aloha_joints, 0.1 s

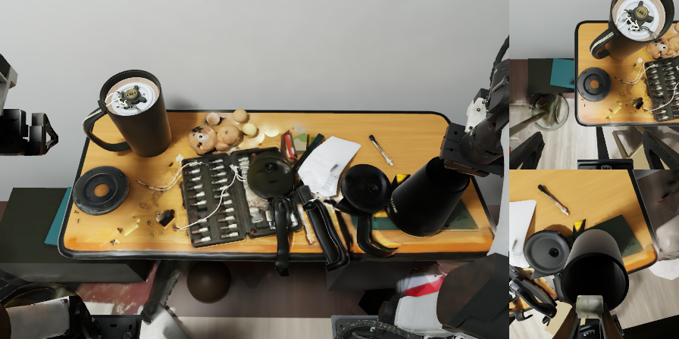R joints -21 84 88 -81 1 1, 268 -401 233, 22 -9 -97, -36 -93 1, 20. L joints 13 76 97 -84 7 11, 270 343 312, 46 -1 -89, 0 -100 1, 93. Camera -78 -37 826, 49 0 -87, 0 -100 0
[0.233, 1.330, 1.701, -1.472, 0.117, 0.201, 1.00, -0.358, 1.462, 1.542, -1.416, 0.009, 0.010, 0.21]

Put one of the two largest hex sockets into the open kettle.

[0.233, 1.330, 1.701, -1.472, 0.117, 0.201, 1.00, -0.377, 1.451, 1.466, -1.339, 0.004, 0.001, 0.14]
